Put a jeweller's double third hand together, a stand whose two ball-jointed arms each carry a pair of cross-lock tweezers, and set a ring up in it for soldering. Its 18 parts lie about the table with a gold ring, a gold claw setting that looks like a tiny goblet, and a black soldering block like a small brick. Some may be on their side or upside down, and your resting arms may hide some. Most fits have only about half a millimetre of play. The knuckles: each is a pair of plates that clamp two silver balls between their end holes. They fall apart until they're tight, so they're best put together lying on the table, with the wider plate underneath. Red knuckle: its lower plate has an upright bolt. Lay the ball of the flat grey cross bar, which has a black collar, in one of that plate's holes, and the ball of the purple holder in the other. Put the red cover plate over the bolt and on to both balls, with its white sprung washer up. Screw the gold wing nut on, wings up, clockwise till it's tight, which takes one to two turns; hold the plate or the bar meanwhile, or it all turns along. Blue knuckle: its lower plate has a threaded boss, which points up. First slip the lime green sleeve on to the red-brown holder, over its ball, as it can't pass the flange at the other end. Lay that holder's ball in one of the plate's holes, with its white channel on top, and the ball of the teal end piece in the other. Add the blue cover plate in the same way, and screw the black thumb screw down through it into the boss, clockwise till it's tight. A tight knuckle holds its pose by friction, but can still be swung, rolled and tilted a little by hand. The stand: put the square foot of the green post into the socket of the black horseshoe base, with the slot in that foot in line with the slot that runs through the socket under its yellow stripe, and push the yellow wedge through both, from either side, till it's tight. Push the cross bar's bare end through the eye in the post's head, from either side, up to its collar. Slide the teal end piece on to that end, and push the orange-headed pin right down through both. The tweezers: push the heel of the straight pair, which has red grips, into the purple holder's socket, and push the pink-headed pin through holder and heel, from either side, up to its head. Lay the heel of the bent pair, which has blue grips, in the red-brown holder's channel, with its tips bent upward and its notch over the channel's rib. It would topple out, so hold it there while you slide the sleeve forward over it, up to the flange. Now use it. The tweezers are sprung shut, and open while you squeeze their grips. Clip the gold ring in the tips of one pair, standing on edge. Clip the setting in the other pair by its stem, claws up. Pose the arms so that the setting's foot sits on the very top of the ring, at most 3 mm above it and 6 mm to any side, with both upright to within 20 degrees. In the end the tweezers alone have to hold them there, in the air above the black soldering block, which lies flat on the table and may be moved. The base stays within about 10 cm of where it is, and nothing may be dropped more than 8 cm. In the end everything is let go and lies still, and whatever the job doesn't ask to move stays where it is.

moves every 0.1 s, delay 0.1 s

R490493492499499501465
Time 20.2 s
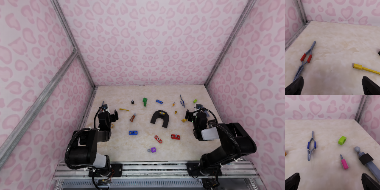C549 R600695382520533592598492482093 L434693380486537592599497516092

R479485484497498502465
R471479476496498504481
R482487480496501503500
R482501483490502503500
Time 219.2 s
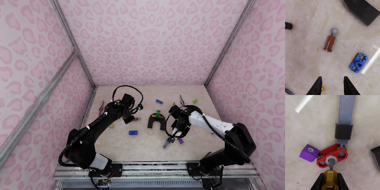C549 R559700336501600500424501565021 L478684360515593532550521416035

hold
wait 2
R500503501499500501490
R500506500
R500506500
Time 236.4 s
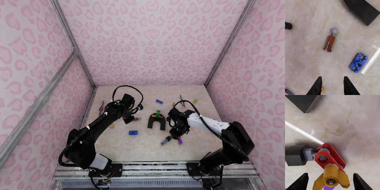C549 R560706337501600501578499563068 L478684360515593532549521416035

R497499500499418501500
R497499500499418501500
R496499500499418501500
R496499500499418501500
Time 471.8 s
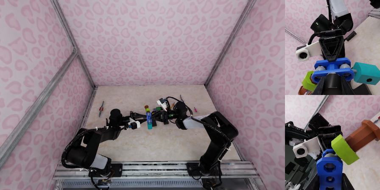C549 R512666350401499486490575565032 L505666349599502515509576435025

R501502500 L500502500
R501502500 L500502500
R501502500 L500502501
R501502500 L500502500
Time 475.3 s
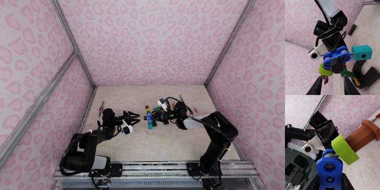C549 R512668351401500487491576564032 L495665348599501513504592460036

L499505498492498499500
L499505499491498499500
L499504499492498499500
L499503500492498500500
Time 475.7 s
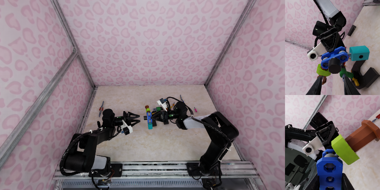C549 R512667351401500487491576564032 L494666347599501513504591459036

L499502501494498500500
L500500501496498500500
hold
hold
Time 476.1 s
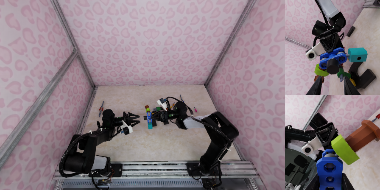C549 R512667351401500487492577564032 L494666347599502513504589455036

hold
hold
hold
hold
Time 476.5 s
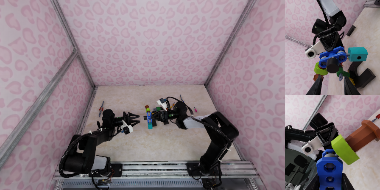C549 R512667351401500487492577564032 L494666347599502515505588453036

R499498503508502501490 L492505509493500502508
R497497507515504501490 L485510519486500504508
R496496510522505501490 L481507527480499504500
R495496513524506501490 L483503527476501503500
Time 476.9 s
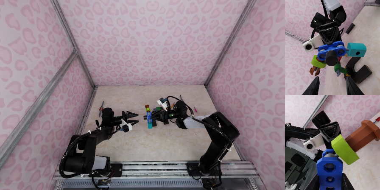C549 R512666351401500487491571570032 L491667351598506517505585447043

R495498514525507501490 L488503521472502500500
R495500514525508500490 L490501518470502498500
R495501514526508500490 L492498516469501497500
R495499514526508500490 L492493517469501496500
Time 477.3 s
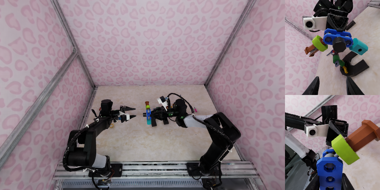C549 R511664355400502493495551586032 L487667361598512518504569428043

R495498515527508501490 L493490517469500495500
R495497515527508501490 L493490517468500494500
R495497515527508501490 L494490516468500494500
R494496515527508501490 L495488517468500494500
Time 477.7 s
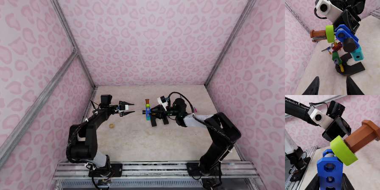C549 R510663359400502500501527596032 L485664368597515517508547412043

R494497516527508500490 L496488517469500493500
R494497516527508501490 L496488516468499493500
R495498517527508501490 L496489516468499493500
R495500517527508501490 L496488517469499493500
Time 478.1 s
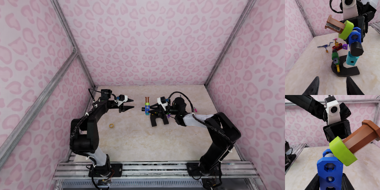C549 R509661362400501507507501600032 L484661374597517515512521403043

R494501517527508501490 L497488516469499493500
R493502517527508501490 L498490515469498493500
R493502517526508501490 L500490514468499493500
R494501518526509501490 L501490515469499493500
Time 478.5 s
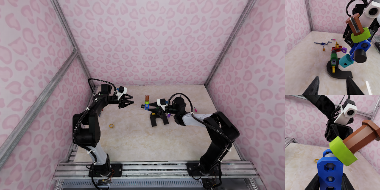C549 R508659366401498512512475596032 L483658380597519514516492402043

R494501518527509501490 L501491515469499494500
R494501518527509501490 L502493513469498494500
R494501518527509502490 L503494512469498494500
R494500518527509502490 L503494513469498494500
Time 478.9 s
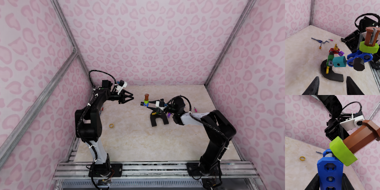C549 R507658369402494517518451585032 L483655386597520512519465408043

R495499518527509502490 L504495514469498495500
R495498517527509502490 L504496514469498495500
R495498517527509502490 L506498512469498496500
R495499516527509502490 L507499511469498496500
